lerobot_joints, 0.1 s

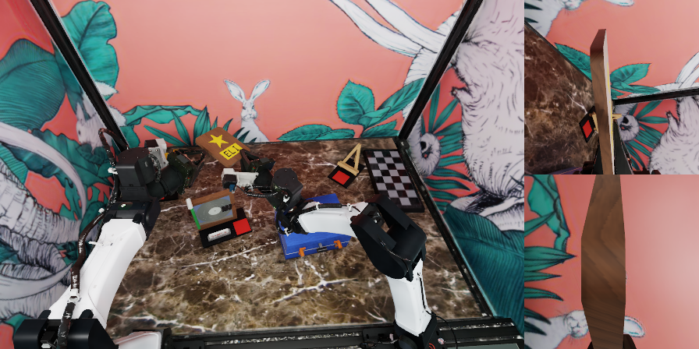R joints 44 119 74 55 10 -72, 458 84 253, 84 52 15, 5 -35 93, 8. L joints -2 74 58 -1 33 -64, 401 190 303, 78 -58 -24, 1 -37 93, 40. Camera -86 54 827, 63 -3 -78, -6 -100 -1
{"right_j1.pos": 44.4, "right_j2.pos": 119.4, "right_j3.pos": 73.7, "right_j4.pos": 55.3, "right_j5.pos": 10.3, "right_j6.pos": -72.1, "right_grip.pos": 8, "left_j1.pos": -2.4, "left_j2.pos": 74.1, "left_j3.pos": 58.3, "left_j4.pos": -0.7, "left_j5.pos": 32.8, "left_j6.pos": -63.9, "left_grip.pos": 42}

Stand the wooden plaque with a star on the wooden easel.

{"right_j1.pos": 44.8, "right_j2.pos": 121.1, "right_j3.pos": 74.4, "right_j4.pos": 58.7, "right_j5.pos": 12.1, "right_j6.pos": -72.5, "right_grip.pos": 0, "left_j1.pos": -2.4, "left_j2.pos": 74.1, "left_j3.pos": 58.3, "left_j4.pos": -0.7, "left_j5.pos": 32.8, "left_j6.pos": -63.9, "left_grip.pos": 42}
